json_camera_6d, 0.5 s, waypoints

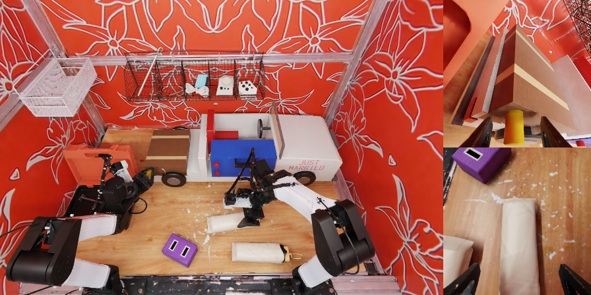R 60 240 833, -58 59 55, -14 -75 65, 87. L -289 100 904, 26 -54 80, 70 -47 -54, 51. Camera 874, -1 -65 -76
{"right": {"position": [0.060, 0.240, 0.833], "rotation": [-0.799, -0.303, -0.519, -0.141, -0.745, 0.652], "gripper": 0.087}, "left": {"position": [-0.289, 0.100, 0.904], "rotation": [-0.665, -0.703, -0.251, 0.698, -0.467, -0.543], "gripper": 0.051}}

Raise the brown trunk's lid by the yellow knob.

{"right": {"position": [0.060, 0.240, 0.833], "rotation": [-0.799, -0.303, -0.519, -0.141, -0.745, 0.652], "gripper": 0.087}, "left": {"position": [-0.288, 0.096, 0.904], "rotation": [-0.664, -0.698, -0.266, 0.703, -0.464, -0.538], "gripper": 0.036}}
